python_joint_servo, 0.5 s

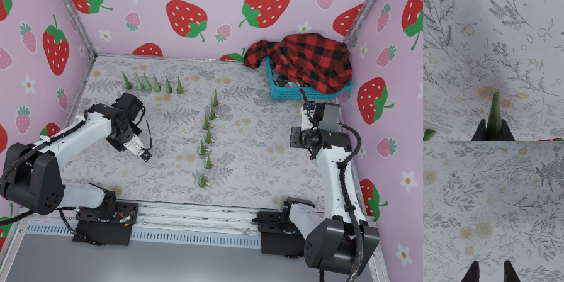R joints -7 55 46 -47 -4 -6, 259 -327 156, 56 0 -83, -1 -100 0, 22. L joints -17 74 47 -53 -13 110, 235 270 82, 23 16 -96, -79 60 -8, 13. Camera -186 -38 876, 49 1 -87, 6 -100 2
right.servo_j([-0.129, 0.963, 0.803, -0.812, -0.070, -0.105])
right.gripper.move(0.022)
left.servo_j([-0.300, 1.286, 0.823, -0.928, -0.231, 1.916])
left.gripper.move(0.013)

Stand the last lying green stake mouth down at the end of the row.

right.gripper.move(0.023)
left.servo_j([-0.295, 1.281, 0.854, -0.947, -0.213, 1.936])
left.gripper.move(0.000)
